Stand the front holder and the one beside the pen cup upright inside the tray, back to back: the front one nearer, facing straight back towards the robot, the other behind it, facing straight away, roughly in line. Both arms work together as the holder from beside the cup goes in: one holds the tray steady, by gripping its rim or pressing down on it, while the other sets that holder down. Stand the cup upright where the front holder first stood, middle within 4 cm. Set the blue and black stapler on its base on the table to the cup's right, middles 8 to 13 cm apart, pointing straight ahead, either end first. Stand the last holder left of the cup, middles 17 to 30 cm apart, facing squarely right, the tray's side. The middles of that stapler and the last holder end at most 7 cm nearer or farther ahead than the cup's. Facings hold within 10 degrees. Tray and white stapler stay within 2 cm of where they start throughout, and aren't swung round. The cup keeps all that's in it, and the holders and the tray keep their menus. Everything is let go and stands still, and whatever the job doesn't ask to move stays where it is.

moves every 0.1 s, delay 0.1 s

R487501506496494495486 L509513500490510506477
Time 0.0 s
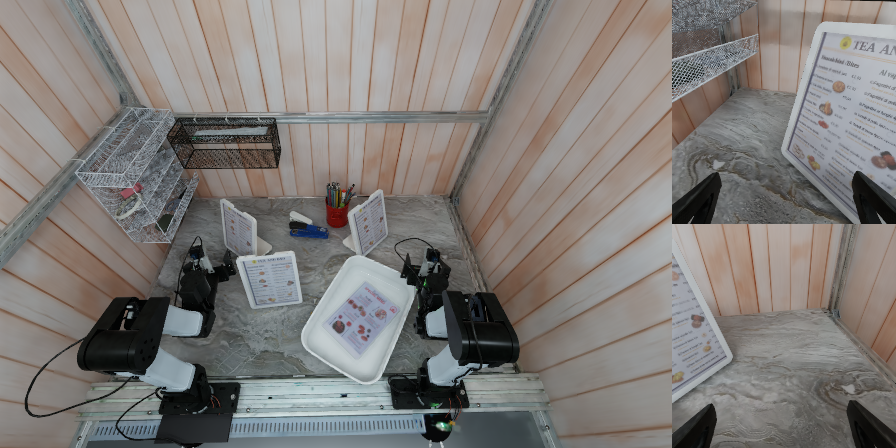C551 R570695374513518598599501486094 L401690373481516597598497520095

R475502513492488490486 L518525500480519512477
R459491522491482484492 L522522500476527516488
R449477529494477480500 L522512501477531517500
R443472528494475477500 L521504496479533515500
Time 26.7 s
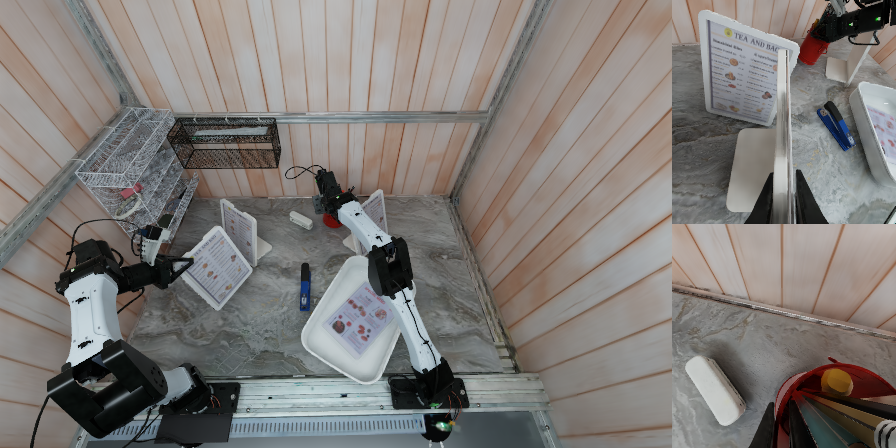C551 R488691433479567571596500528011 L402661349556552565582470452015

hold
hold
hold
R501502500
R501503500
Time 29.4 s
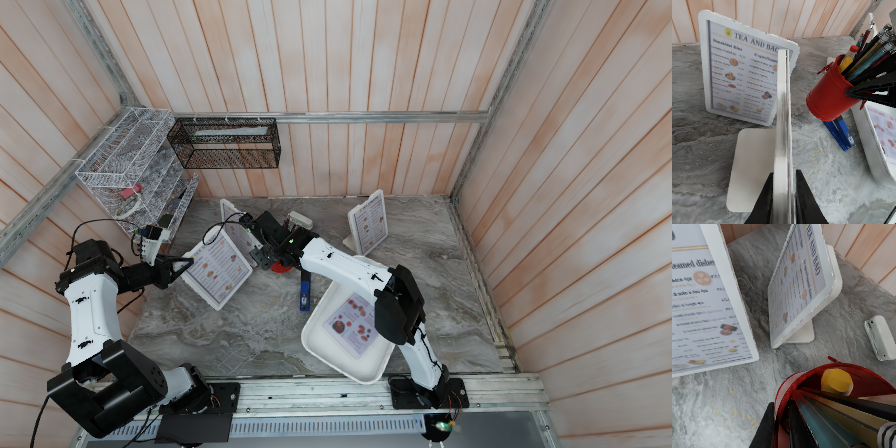C551 R444673361448570548563494577011 L402661349556552565582470452015

R479550463498495500491
R486552476498497499491
R491551485498498498491
R495542493
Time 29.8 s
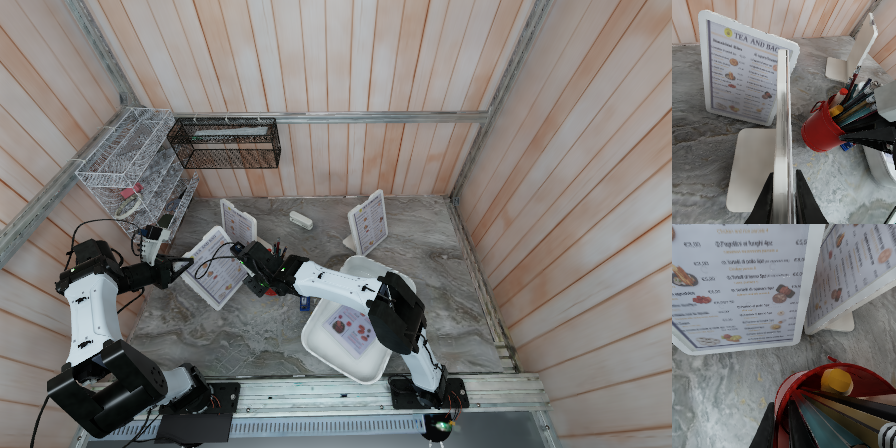C551 R440686350445572544558494582010 L402661349556552565582470452015

R497539497498500498491
R498533497498500497491
R498528497497500497491
R498526497497500496491
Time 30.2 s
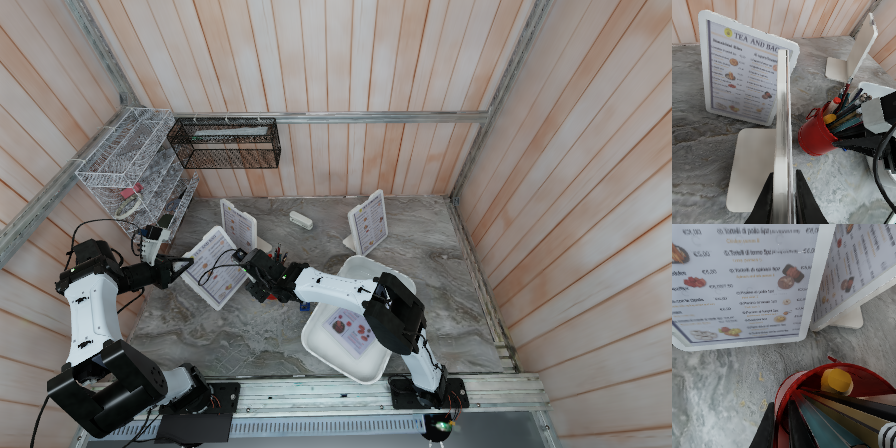C551 R439688350444570544558494581010 L402661349556552565582470452015

R499528496497500495491
R500528496497500495491
R500528496497500495491
R500528496496500495491
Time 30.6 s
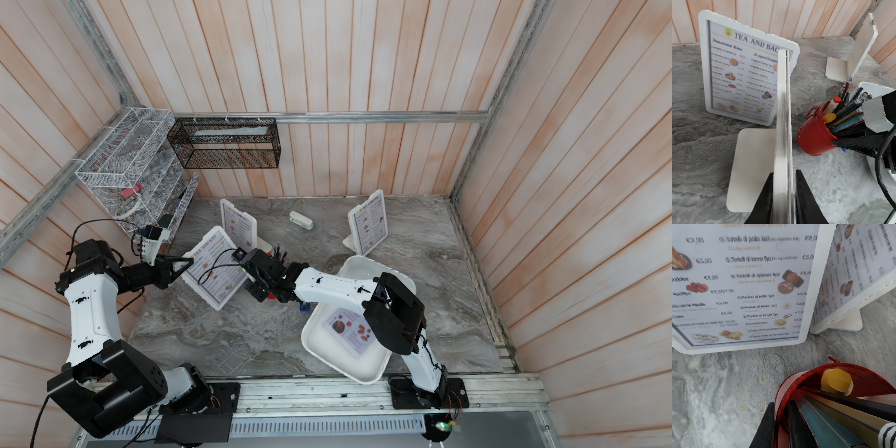C551 R439689350444569545558494581010 L402661349556552565582470452015

R501526495496500495491
R502518496497500496491
R502508497
hold
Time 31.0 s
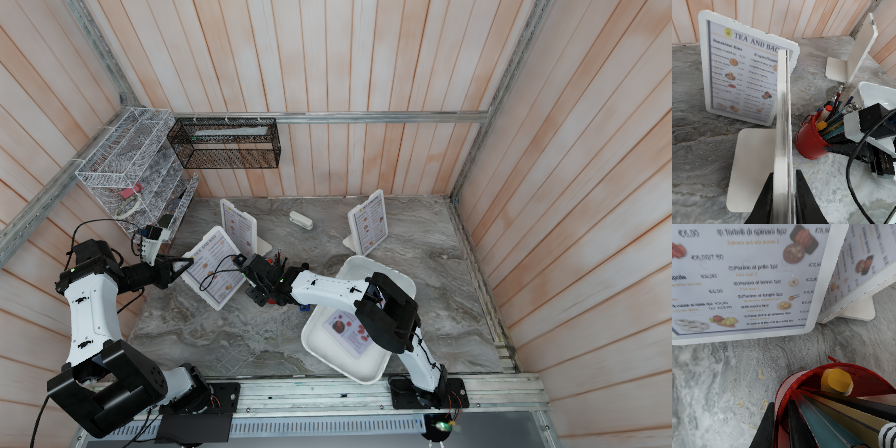C551 R439695349447573543558494582010 L402661349556552565582470452015

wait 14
R501499500500500500515
R501499500500500500515
R501499500500500500512
hold
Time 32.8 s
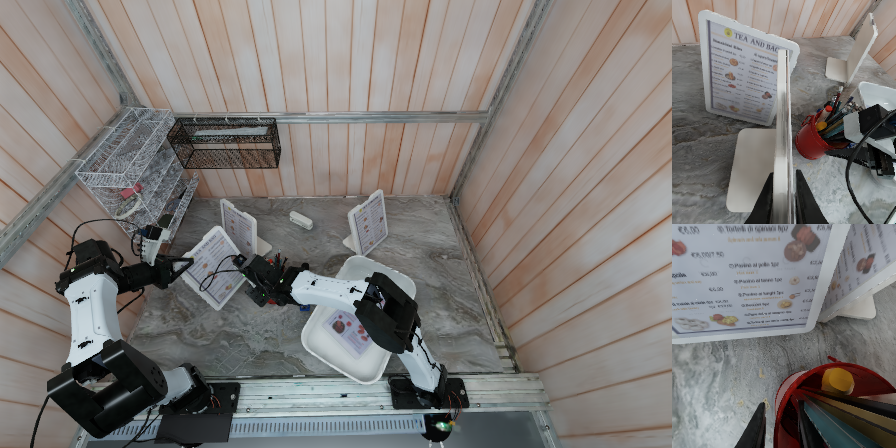C551 R439695349447573543558494582024 L402661349556552565582470452015

hold
hold
R504495498500500499500 L499490493495489498490
R508491495499500498500 L499481485490478497490
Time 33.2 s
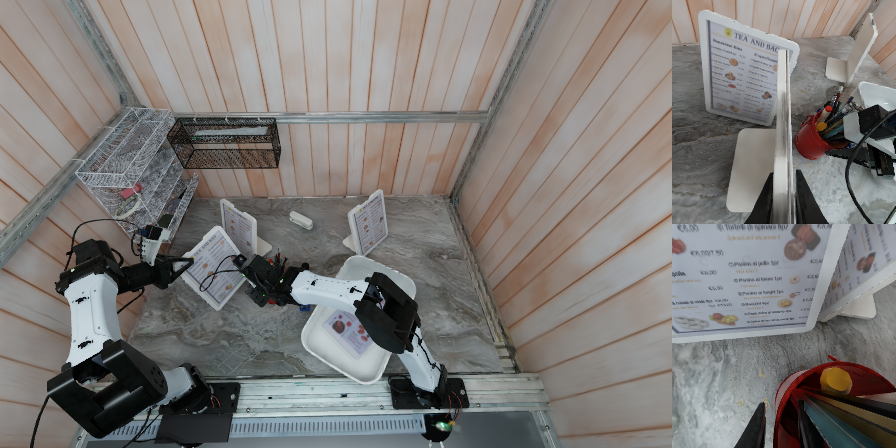C551 R439695349447573543557494582024 L402661349556551565583469453015

R513483491499501497500 L502469472490468498490
R516477488498501497500 L503463464491461500490
R522477487497502494500 L505467455492460500490
R527482486496503492500 L505472450492460499490
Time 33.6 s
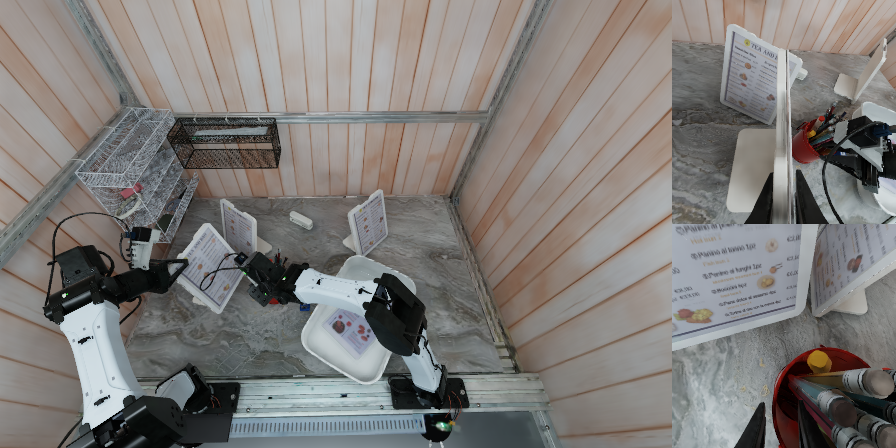C551 R443688346448575542557494582024 L407648337535553577593469479015

R538487492496508489500 L509478447494469500490
R547493498495512486500 L514481446495478501490
R557492511497519486500 L522483451498494502490
R564489523498525487500 L528484458500506503490
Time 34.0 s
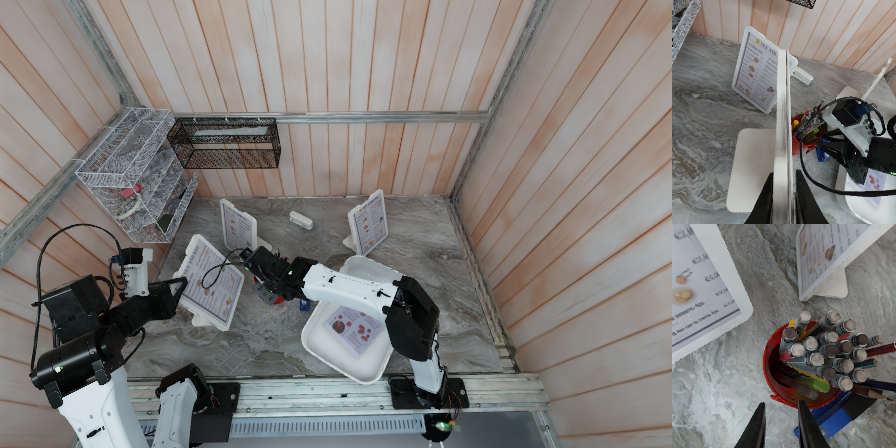C551 R453681344458580543562491578024 L418638318523553582595470492015

R569488533501530488500 L532488472501519503490
R570488540503532489500 L539489479503531503490
R569490541504533490500 L542489489505538502490
R568492540505533491500 L540488498506539502490
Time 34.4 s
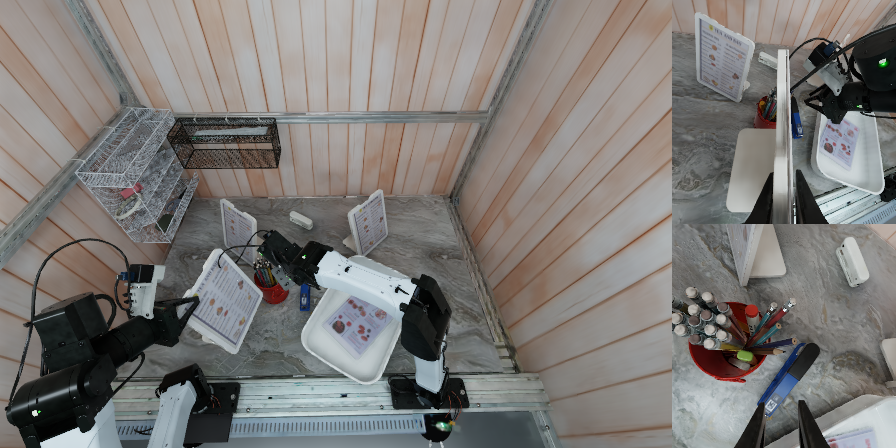C551 R472675355478582554581484556024 L431636308546552572589469466015

R568491540507533492500 L538488508506538502490
R568490540508533492500 L536489519508534502490
R568487539510533493500 L535492532508528502490
R567486539511533494500 L541493535510530501490
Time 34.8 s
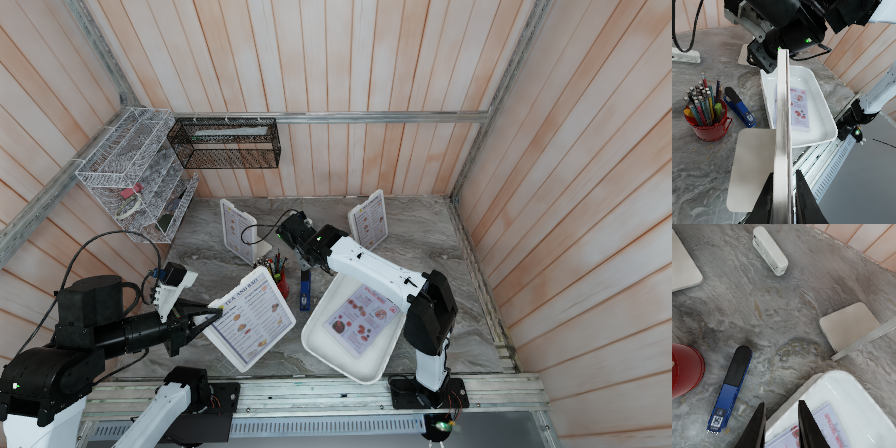C551 R491671368501578562594477527024 L444635305574552543563467430015

R567487538512532494500 L552494532511533500490
R567487537512532494500 L557496530511533499490
R565488535513531494500 L563499528511530498490
R563490534513530494500 L566500528511527497490
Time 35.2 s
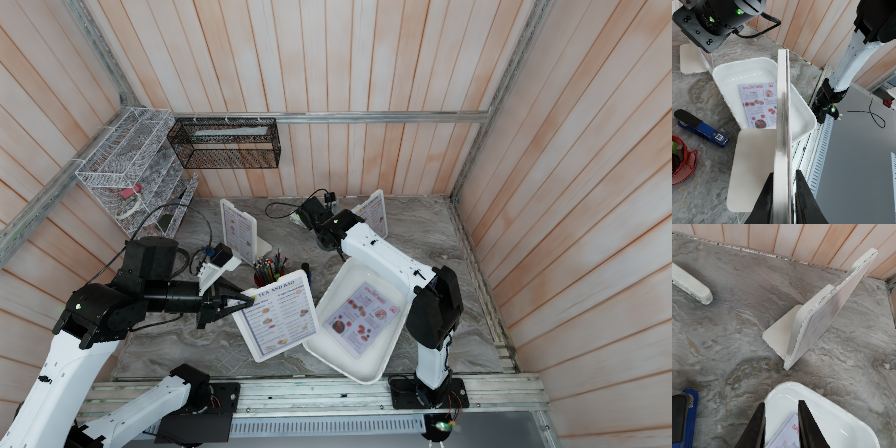C551 R510665380523570568597475494024 L462638311584553510532465412015

R555496529510527493500 L570499526511523496490
R548500526508523494500 L573496524512521494490
R536506520505518494500 L575496521512517493490
R528511514503513494500 L576500520510514493490
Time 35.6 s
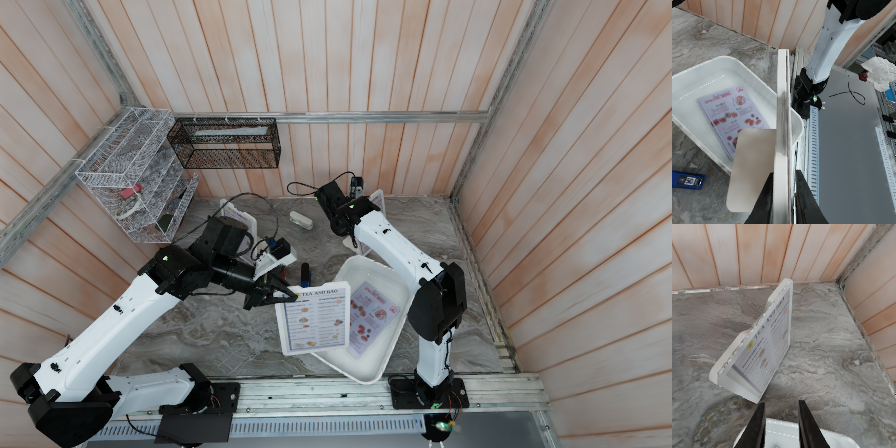C551 R525660388539562568592476469024 L484643315583554486508465407015

R517513509501509494500 L567503517508510495490
R510514507500506494500 L558504514507507496490
R506515506499504495500 L538497513507503496490
R505515506498504495500 L522492513507500495490
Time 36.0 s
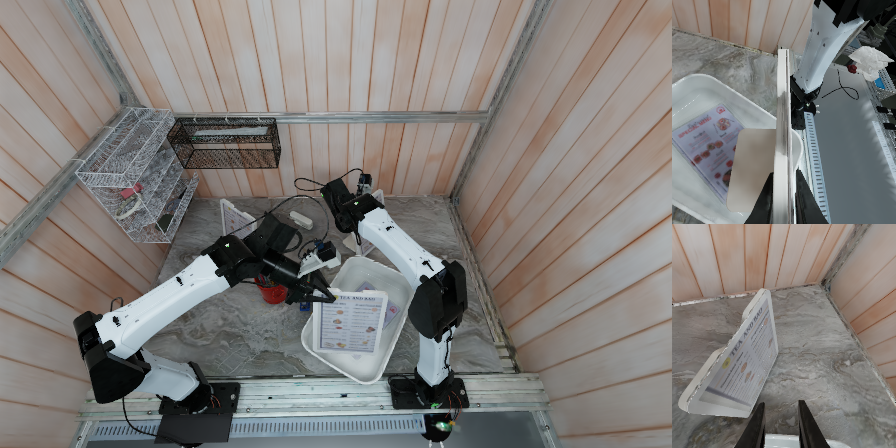C551 R528659389543560567590476464024 L501649315581553475494464407015

R504515505498503495500 L511489514507497496490
R504515505498503495500 L509489513507497496490
R505513504498503496500 L508490513506497496490
R504508502499502497500 L508491513506497496490
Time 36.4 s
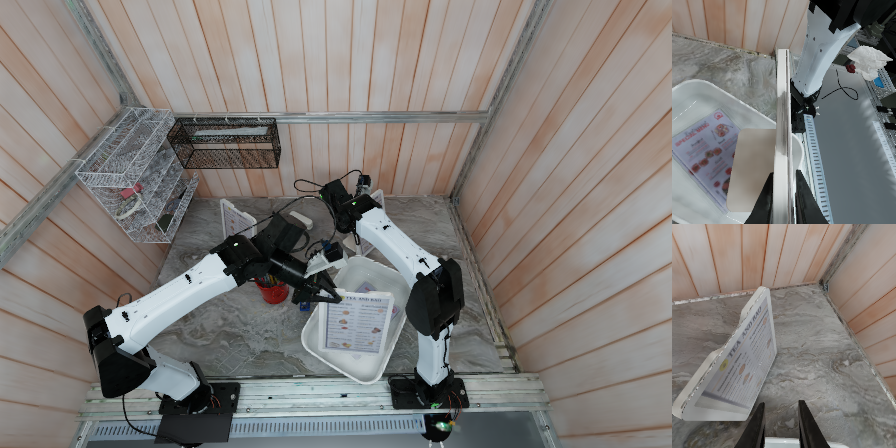C551 R528662390546560566589473463024 L502648316581553475493466406015

R503504500 L510502514508497495490
R501502499 L511516514508497494490
R500502499 L507537511505497497490
R500502499 L502552506502498500490
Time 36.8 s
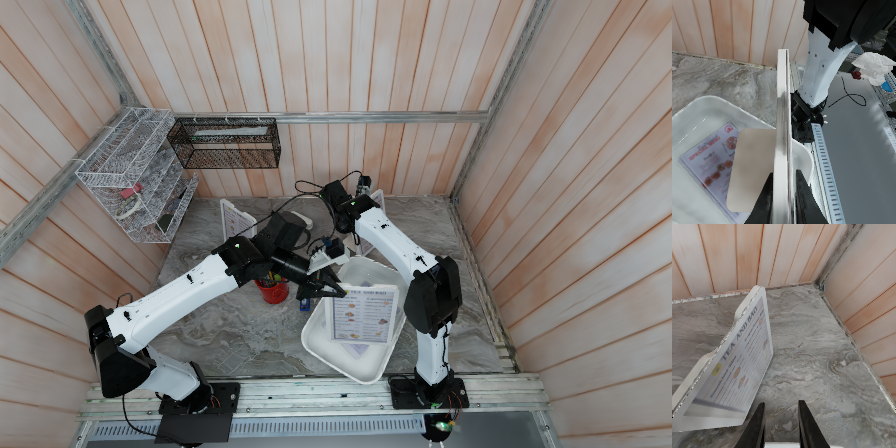C551 R529662391547559565588472461024 L505651319584549479493471404015

R500502499 L499548503
R500502499 L499540502502498500490
L499529502
L498523501502499500490
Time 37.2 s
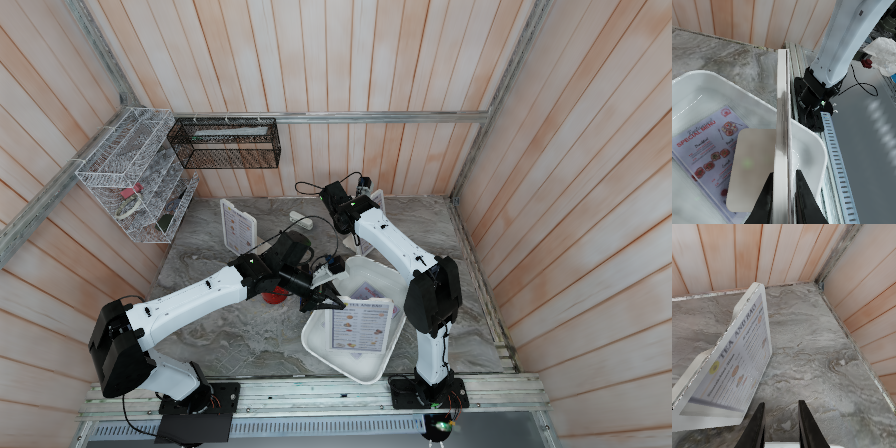C551 R529663390548559565588471462024 L504667319583551478494469405015

L498514501
L498508500
L498507500
L497508500
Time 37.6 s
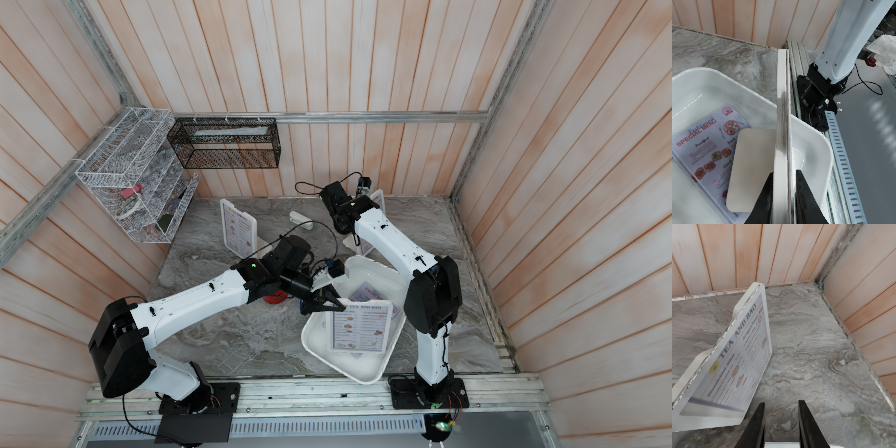C551 R529663391548559565588471462024 L505668319584550479494471405015

L497508499
L497508499
L497507499
L498504500
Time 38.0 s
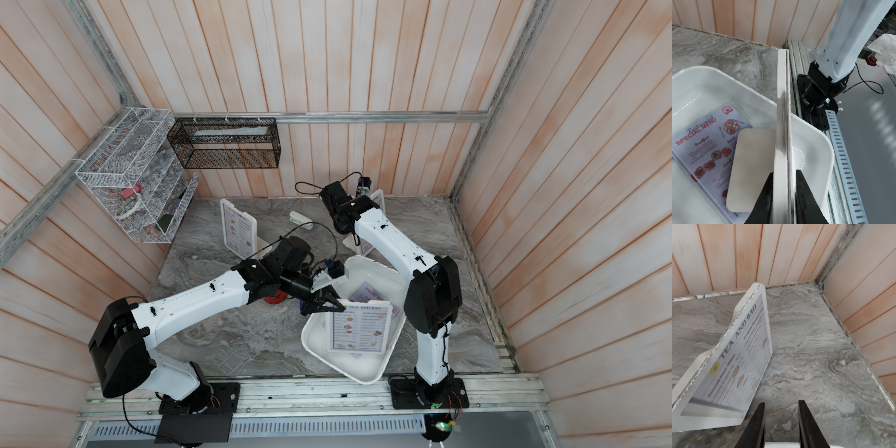C551 R529663391548559565588471461024 L504670319583551479495470405015

hold
hold
hold
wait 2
R491503492495496498540 L498501499500499501531
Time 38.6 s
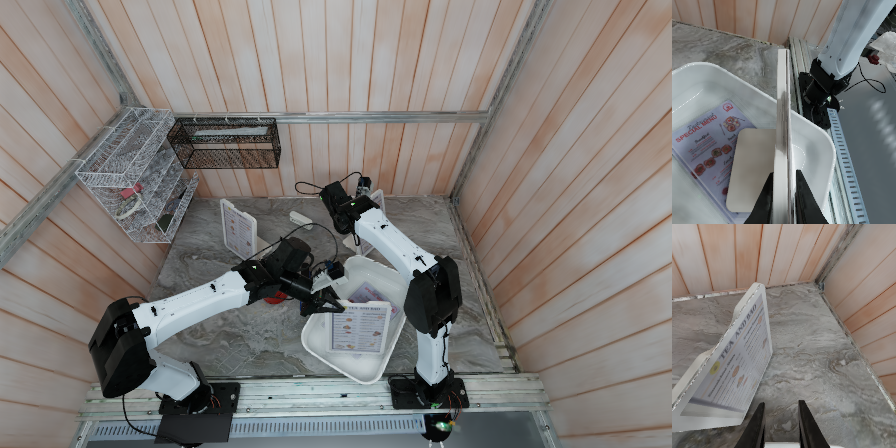C551 R529663391548559565588471461024 L504670319583552480495470405015

R483508484490493496540 L498503499499499501531
R477509483489492496532 L480504499497497507523
R470509485491491498512 L461509497494494513500
R468512494494494500506 L450511497492490517500
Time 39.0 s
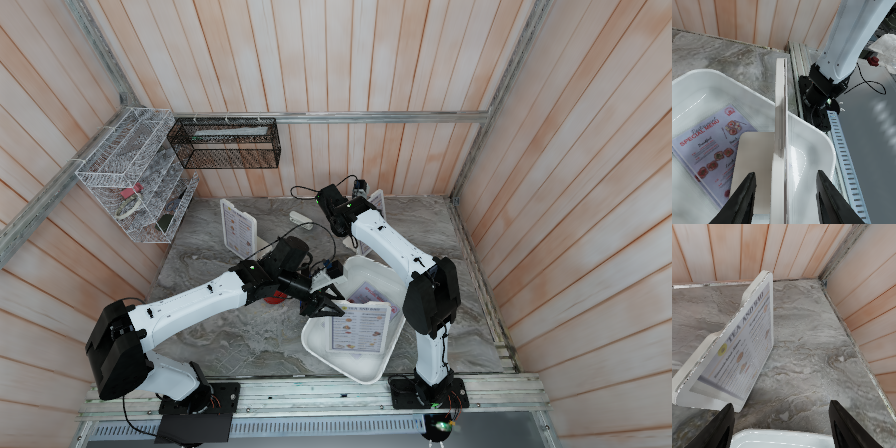C551 R524664387545562565589468469074 L502668319584552481496472404044

R469517499497497502500 L445513499491487519500
R467521505499500503500 L453523501488484521500
R465522507502502504500 L461533503484482522500
R471518508504505504500 L469545507480478524500
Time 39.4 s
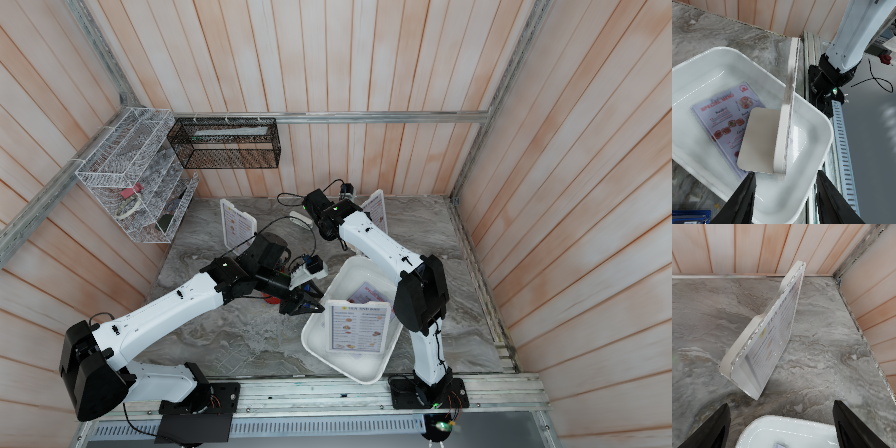C551 R517668387543563565590468471074 L490666320581558489509470405044

R480515507505507502500 L473552512476473525500
R491509506505508500500 L478556517475469525500
R497505505505509498500 L481561520474466526500
R499503502503507497500 L484564521475465525500
